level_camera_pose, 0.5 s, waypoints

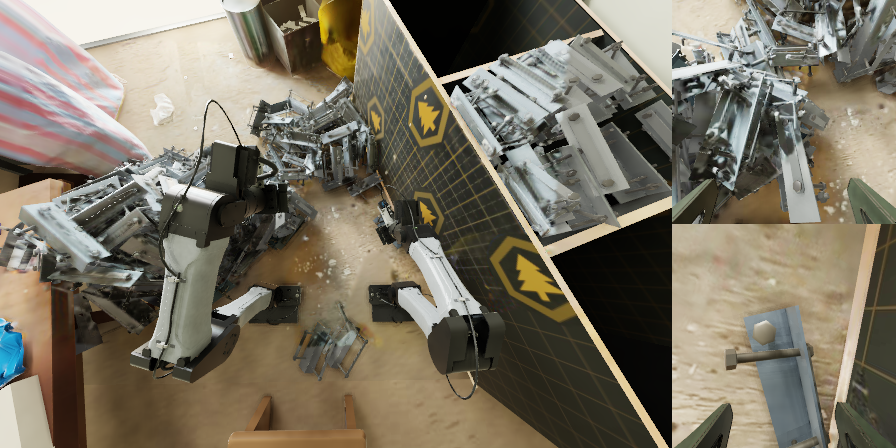R 213 715 169, 1 95 31, 88 -15 44, 73. L -184 467 197, -4 89 46, 100 3 3, 92. Camera 774, 0 97 25, 100 -1 0
R553679292501595531588485544073 L454617299496589546600503503092

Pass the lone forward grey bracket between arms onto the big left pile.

R553684293503595530588483544072
